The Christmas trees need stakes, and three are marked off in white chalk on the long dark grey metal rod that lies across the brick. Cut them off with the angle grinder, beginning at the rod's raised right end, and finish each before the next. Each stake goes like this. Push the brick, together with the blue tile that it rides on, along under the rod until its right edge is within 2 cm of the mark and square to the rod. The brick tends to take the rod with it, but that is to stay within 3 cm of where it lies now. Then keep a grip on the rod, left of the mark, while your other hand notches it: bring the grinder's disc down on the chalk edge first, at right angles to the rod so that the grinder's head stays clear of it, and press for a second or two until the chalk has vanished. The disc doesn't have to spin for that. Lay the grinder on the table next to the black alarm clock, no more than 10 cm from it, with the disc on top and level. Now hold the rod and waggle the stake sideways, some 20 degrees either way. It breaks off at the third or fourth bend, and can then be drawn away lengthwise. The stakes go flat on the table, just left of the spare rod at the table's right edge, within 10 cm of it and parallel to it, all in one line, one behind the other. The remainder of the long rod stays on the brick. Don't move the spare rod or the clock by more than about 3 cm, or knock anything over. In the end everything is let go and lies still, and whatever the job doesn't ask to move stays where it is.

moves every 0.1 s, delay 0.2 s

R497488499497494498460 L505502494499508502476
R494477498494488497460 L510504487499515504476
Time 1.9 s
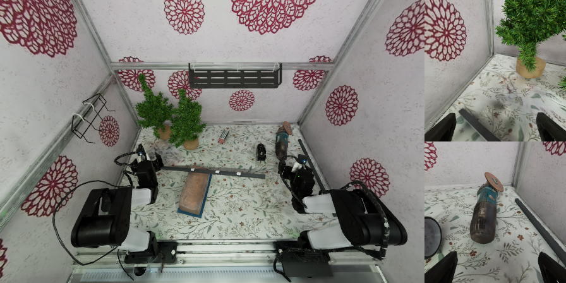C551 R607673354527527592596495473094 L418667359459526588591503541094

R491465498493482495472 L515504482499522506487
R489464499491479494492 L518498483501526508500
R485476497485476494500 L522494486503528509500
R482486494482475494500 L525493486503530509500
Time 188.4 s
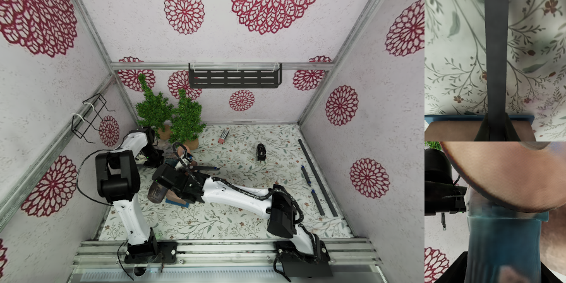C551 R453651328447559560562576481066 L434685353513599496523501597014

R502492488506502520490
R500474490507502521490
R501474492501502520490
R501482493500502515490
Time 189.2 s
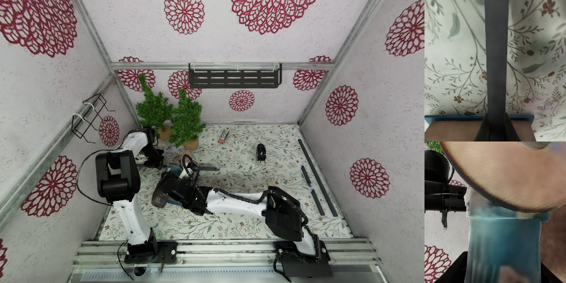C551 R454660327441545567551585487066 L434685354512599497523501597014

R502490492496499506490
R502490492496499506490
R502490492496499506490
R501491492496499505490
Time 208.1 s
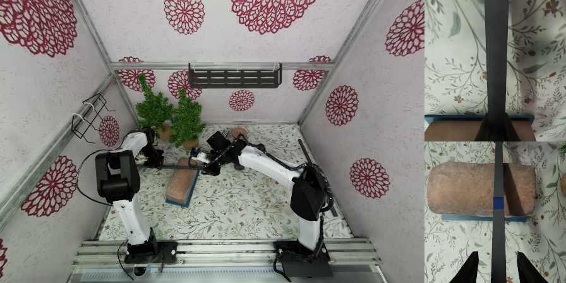C551 R493665341445583510521501598046 L434685353513599496522501597014

R495503500
R497504499
R497504499
R498504499499501501460
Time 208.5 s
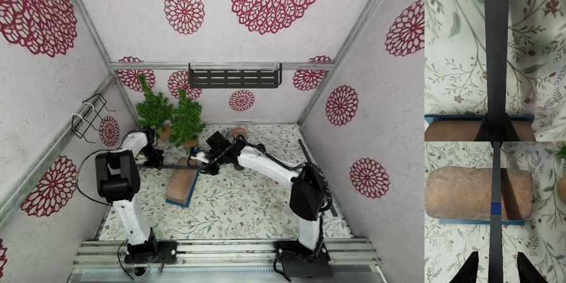C551 R492664341444582512521500598046 L434685353513599496522501597014

R498504499499501501460
R498504498499501501475
R499504500500501500487
R499504500500500500487
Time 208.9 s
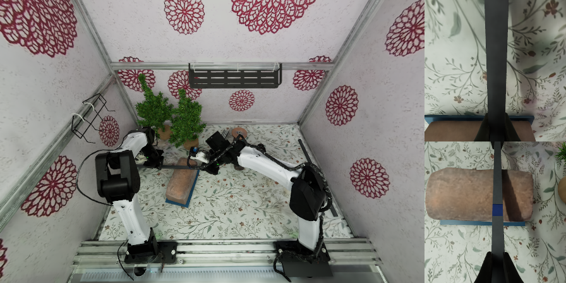C551 R491664341444582512521500598013 L434685353513599496522501598014

R499503500500500500487
R500504506496486500490
R501504513491472501490
R500504514489465502490
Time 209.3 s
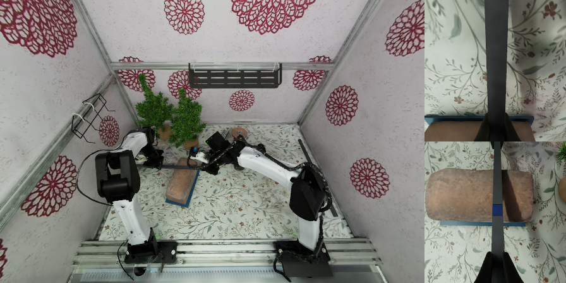C551 R491664341443582512521500598013 L434685354512599497522501598014

R503502507488462503490 L506500498499502498490
R508499493491472501490 L513499494498506496490
R509498487494482500490 L514498493498507496490
R511497481499499499490 L514498493497506496490
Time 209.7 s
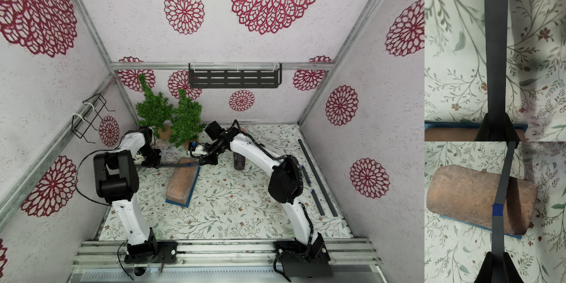C551 R489666350441580489494509599014 L430685355509600499516499599014

R509496479502510498490 L510499493497504496490
R507495475506525497490 L509499492497503496490
R505494475509536495490 L508500490496500495490
R501495477511544495490 L505501488495496495490
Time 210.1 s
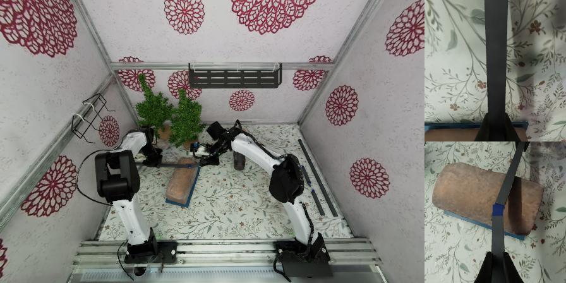C551 R490667347439579490494507600014 L431685356508600500523498597014

R499496482511548495490 L503501488495493496490
R497498489510545496490 L501501490495491497490
R498500493509541497490 L501500492496491497490
R500500498506529499490 L501500492496491498490
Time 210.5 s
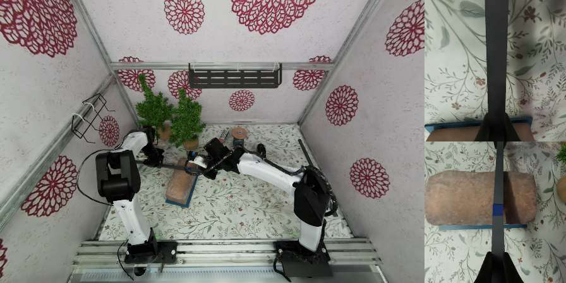C551 R489665338445581523531494595014 L433685356510600499530498595014

R502500502504518500490 L501500493497492498490
R506500507499501501490 L501499495498494498490
R508499510495488501490 L502499497498495498490
R510499515491473501490 L502499498499496499490
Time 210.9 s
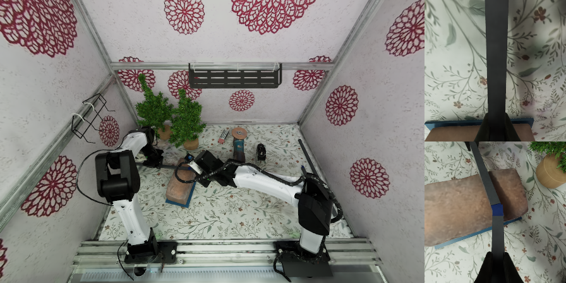C551 R488665335455579541553488584014 L433685354511599498526499597014

R510499517488461501490 L503499500
R507500517486453501490 L503499505502502499490
R505501513486448501490 L503499509505507499490
R503502509488452502490 L503499511506509499490
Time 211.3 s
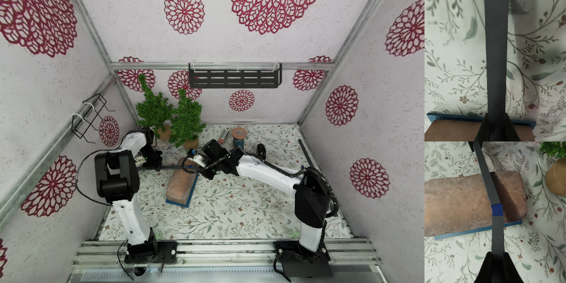C551 R490665341446581522535498593014 L432685351511599493515505599014

R501503503490456503490 L503499509505510499490
R502503495493469503490 L503498508504512500490
R503503491496481502490 L503498508505512500490
R503502484501498501490 L504498508504512500490
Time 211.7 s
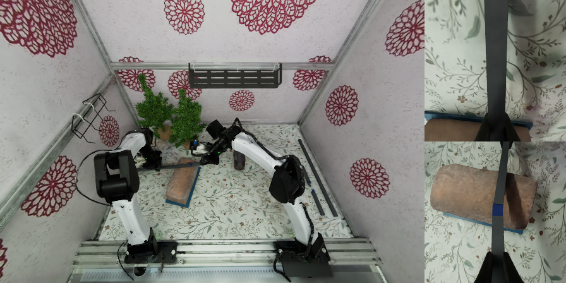C551 R491665349442581488496511599014 L432686352512599494511504599014

R503502482504510499490 L503498507504510501490
R502501478508525498490 L502498505503508501490
R499498478511535496490 L501498502501504500490
R497499480511544495490
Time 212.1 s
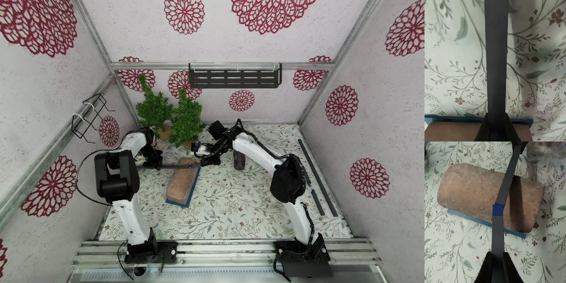C551 R491665346439579489494508599014 L433685354512599497520501598014

R495500483511549495490 L499500496498496500490
R495502489510546496490 L497500497498493501490
R495503494509542498490 L497500497498492501490
R497503500505529500490 L497500497498492501490
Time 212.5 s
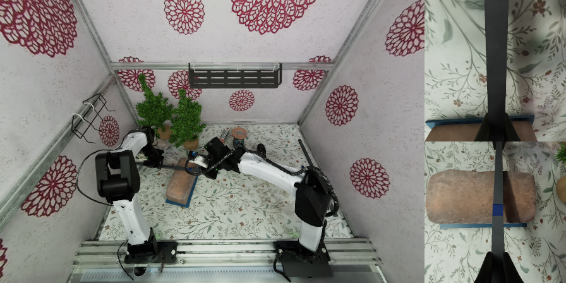C551 R490665337446581523530494595014 L434685354512599498529499596014

R499503503503518501490 L498500498498493501490
R503502509498501502490 L498500499499494500490
R505502512495488502490 L498500499499495500490
R507501517491473502490 L498500500500495500490
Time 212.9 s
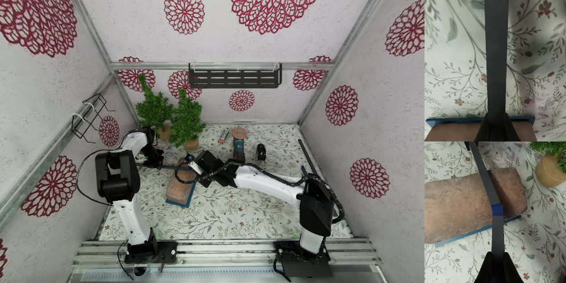C551 R488665335456580541553487584014 L433685354512599497526500596014

R507501520488461502490 L499500501500497500490
R504501513490467501490 L499500503
R500502503494477501490 L499500504502503500490
R501501495499486500490 L499500502502505500490
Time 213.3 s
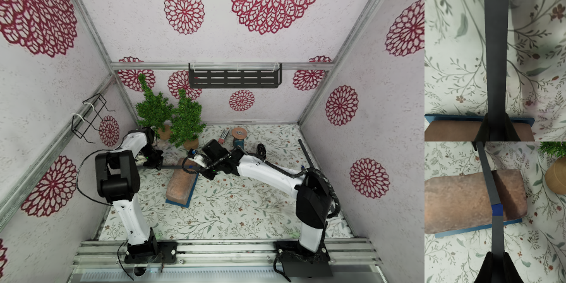C551 R491665340447581523536497593014 L433685353512599495518502598014

R504501495500492499490 L499500502502505500490
R511498495499494499490 L498500502501503500490
R519496495499496499490
R531492491499496499490
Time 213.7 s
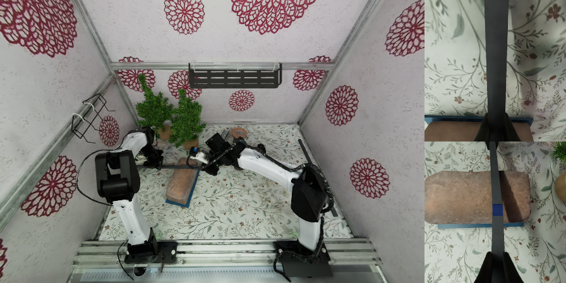C551 R491665341443581515525500597014 L433685353512599496521501598014

R542488489499497498490 L498500500
R539490492499498496490 L494500502501498502490
R531494496499499495490 L488501505502497505490
R524495499499500495490 L484502507503496507490
